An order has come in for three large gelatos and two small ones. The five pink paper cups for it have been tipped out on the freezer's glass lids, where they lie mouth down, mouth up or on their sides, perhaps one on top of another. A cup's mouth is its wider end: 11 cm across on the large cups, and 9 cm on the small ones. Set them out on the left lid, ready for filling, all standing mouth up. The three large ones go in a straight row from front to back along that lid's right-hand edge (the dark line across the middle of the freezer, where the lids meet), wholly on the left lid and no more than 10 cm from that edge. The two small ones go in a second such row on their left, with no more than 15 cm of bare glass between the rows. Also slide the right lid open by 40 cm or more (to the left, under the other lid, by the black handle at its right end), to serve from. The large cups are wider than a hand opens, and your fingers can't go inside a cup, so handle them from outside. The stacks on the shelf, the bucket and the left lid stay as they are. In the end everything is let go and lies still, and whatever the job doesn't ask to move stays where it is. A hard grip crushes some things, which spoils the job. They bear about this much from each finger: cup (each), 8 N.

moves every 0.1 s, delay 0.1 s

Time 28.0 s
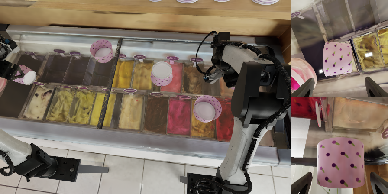C565 R595670349567574503495500600094 L348652350497595531590516460083

hold
hold
R500499501501500500473
R499499501501500500473
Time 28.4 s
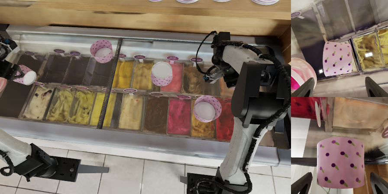C565 R595670349567574504495500600081 L348652350497595531590516460083

R499499501501500500487
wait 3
R500498499
R500496499
R500489499
R500483499
R500474499
R500464499
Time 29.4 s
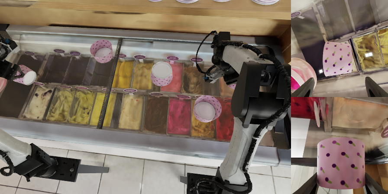C565 R595670349567575504495500600068 L348652350497595531590516460083

R500459500
R500457500
R500462498
R499467497
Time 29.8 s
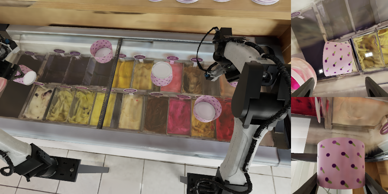C565 R595665350567575503495500600068 L348652350497595531590516460083

R500473497
R500475498
R500475499
R500475500
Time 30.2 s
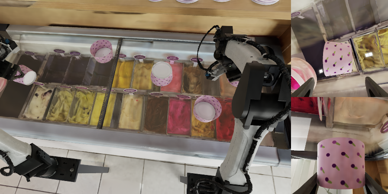C565 R595664349566575502495501600068 L348652350497595531590516460083

R500476500
R500476500
R500478500
R500485500
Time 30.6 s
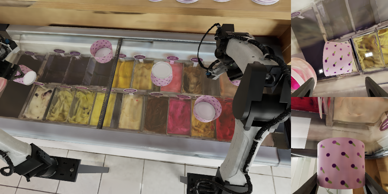C565 R595659349567574504495499600068 L348652350497595531590516460083

R500495499
R500503498
R500505499
R500504499
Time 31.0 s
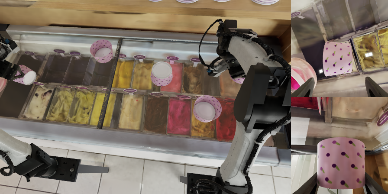C565 R595657349567574505495498600068 L348652350497595531590516460083

R500504499
R500504500
R500504499
R500504500
R500504500
R500504500
R500504500
R492501499501500502500
R485499497504499503500
R472494495508499506500
R461488494513498508500
R458479502518498509500
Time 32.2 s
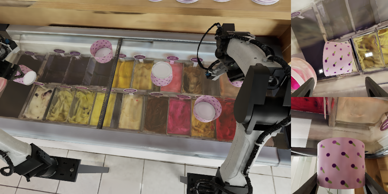C565 R590659345564577504494500600068 L348652350497595531590516460083

R456475505521499510500
R456478505522500512500
R456483503521500513500
R453485502520499514500
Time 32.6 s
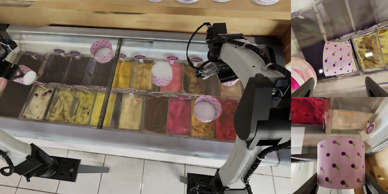C565 R577653343556581517492485599068 L348652350497595531590516460083

R451484504520499515500
R451485504520499515500
R450485504520499517500
R450486503519499518500
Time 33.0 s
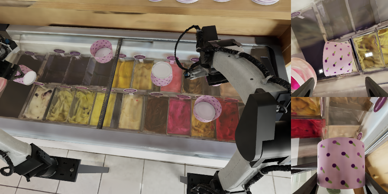C565 R564650341546584529492472595068 L348652350497595531590516460083

R451485504519499518500
R450486505518498519500
R448486504517498520500
R449486504517498520500
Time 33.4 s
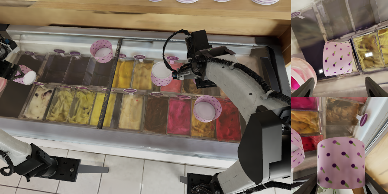C565 R552649339535586538493461592068 L348652350497595531590516460083

R447486504516498521500
R446486504516498522500
R447487505515497522500
R446487504514497523500
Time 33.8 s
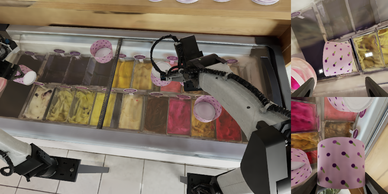C565 R537648337519586548497452588068 L348652350497595531590516460083

R445486504513497524500
R445485504513497524500
R443485503512497525500
R442485502512497526500
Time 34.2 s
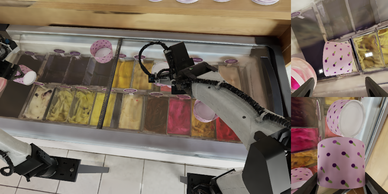C565 R523648335503585553502447585068 L348652350497595531590516460083

R443484503511496526500
R442484503510496526500
R441483503510496527500
R440483502509496527500
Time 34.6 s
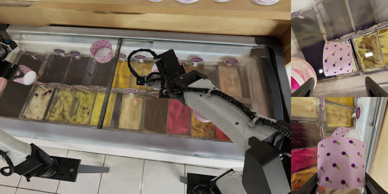C565 R509649333486582556508445583068 L348652350497595531590516460083

R440485501507495527500
R439485501506495527500
R440488501505495527500
R439494499504494526500
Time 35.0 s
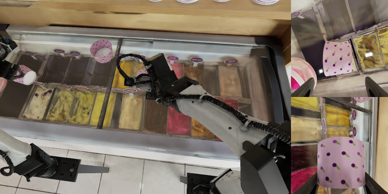C565 R495647332469576557516445582068 L348652350497595531590516460083

R439498498502494525500
R439497498501493525500
R438495498501493526500
R438493497501493526500
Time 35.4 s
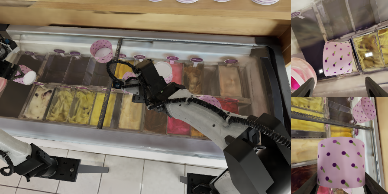C565 R480650329454571553520450584068 L348652350497595531590516460083

R437491497500493526500
R436490496500492526500
R436487497500492527500
R434482498500492528500
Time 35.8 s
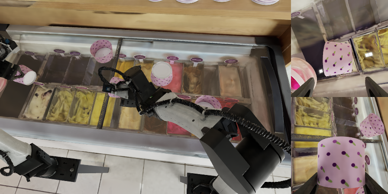C565 R467656326441566546522458588068 L348652350497595531590516460083

R446475502502493524500
R446473502502493524500
R444474500501492524500
R437479497500491525500
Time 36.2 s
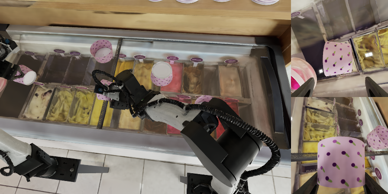C565 R455656326430558542524465590068 L348652350497595531590516460083

R448481495500492521500
R449480494500491521500
R447478495499491522500
R439478496499490524500
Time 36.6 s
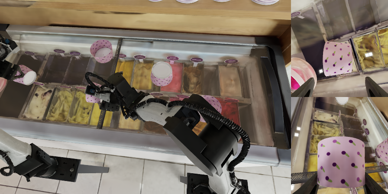C565 R443658324422552535523472593068 L348652350497595531590516460083

R450480494499491521500
R451481491499490520500
R449480491498490521500
R441480491497489523500
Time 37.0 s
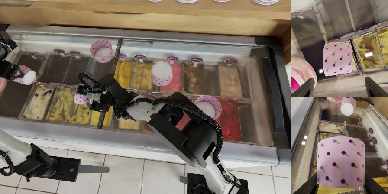C565 R432659323415545528520479596068 L348652350497595531590516460083

R453482490498490519500
R454483487497489518500
R453482488497489519500
R445482488497488521500
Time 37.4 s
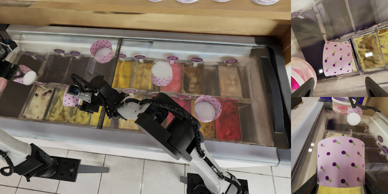C565 R418660322409536519515487598068 L348652350497595531590516460083

R457485487498489517500
R458488484496488516500
R456487484496487516500
R449487485495487518500
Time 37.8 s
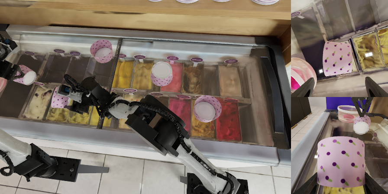C565 R405661320404527510509494599068 L348652350497595531590516460083

R463490484496489514500
R467500481495488512500
R468506482495488512500
R476513487497490510500
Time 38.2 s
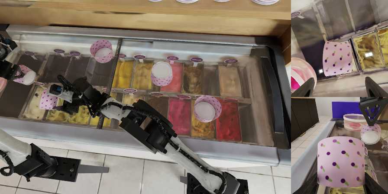C565 R394661319401516501501499600068 L348652350497595531590516460083

R490525486497492505500
R503525487498494498500
R508515490500495495500
R507507492502496496500
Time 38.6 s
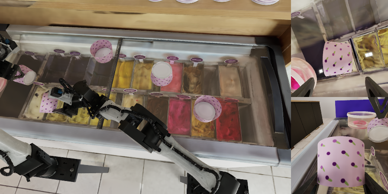C565 R393670317402519497498503600068 L348652350497595531590516460083

R510505492502496491500
R510505493502496487500
R511505494501496485500
R510504494502497486500
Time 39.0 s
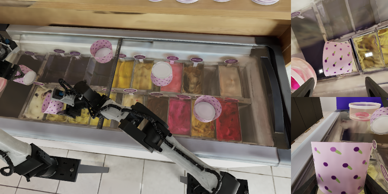C565 R396674316405530495496503600068 L348652350497595531590516460083

R508501495502497487500
R507495498503498488500
R505492500503499490500
R505493501503500490500
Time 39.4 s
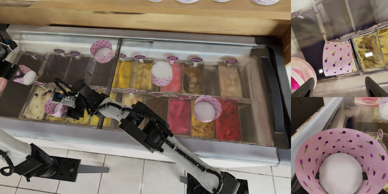C565 R398678314410543492493504600068 L348652350497595531590516460083

R505495501503500490500
R503495502502501493500
R502494502502501495500
R501494502501501498500
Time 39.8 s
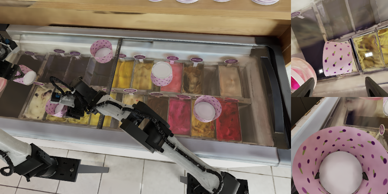C565 R399678314413549492492503600068 L348652350497595531590516460083

R500494501
R500494501
R500493501
R500494502
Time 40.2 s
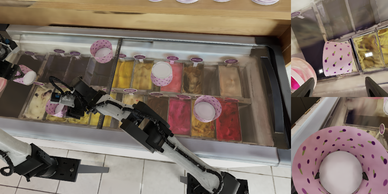C565 R400678314414550492493503600068 L348652350497595531590516460083

R500494502
R499494501
R498494501
R498494501
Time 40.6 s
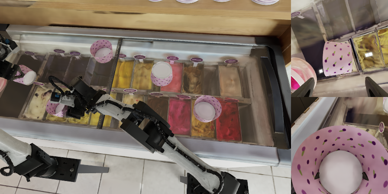C565 R400678315414551493494503600068 L348652350497595531590516460083

R498494501
R498494501
R498494501501500501526
R498494501501500501526
R498495501501500502514
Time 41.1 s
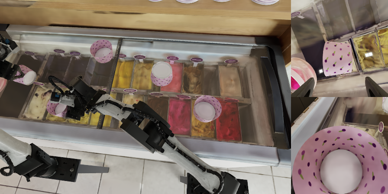C565 R400678315415552494494503600093 L348652350497595531590516460083

R498495501
R498495501
R498495500
R502494501
R506493501
R516488502
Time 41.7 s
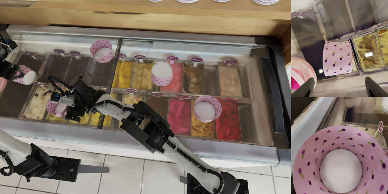C565 R401678314415552493494503600094 L348652350497595531590516460083

R523483503
R530475507503500502500
R533467510506499501500
R532470511511499498500
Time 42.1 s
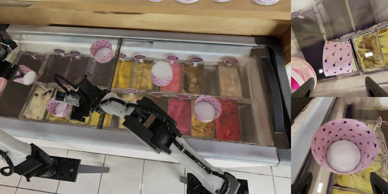C565 R410672315416554495497504600094 L348652350497595531590516460083

R531478511514499493500
R534494511516500486500
R539510511516501480500
R548520513516502476500
